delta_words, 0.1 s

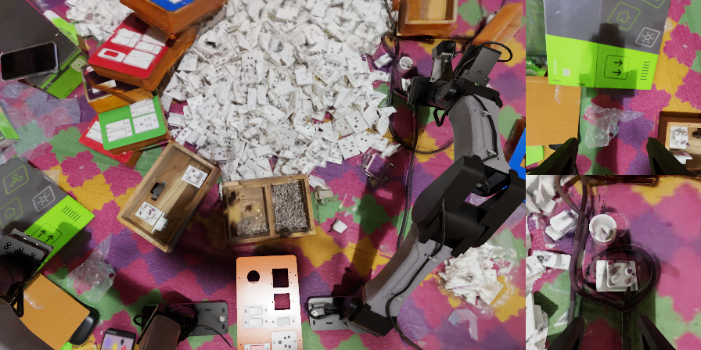R 420 699 416, 7 81 58, 100 -1 -9, 51. L -440 568 -17, -36 91 19, 47 0 88, 65. Camera 769, 0 97 25, 100 0 0

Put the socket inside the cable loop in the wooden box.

R right 9 up 6 away 5 tipaway 1 cw 1 tipleft 1 open 1 L right 0 close 1
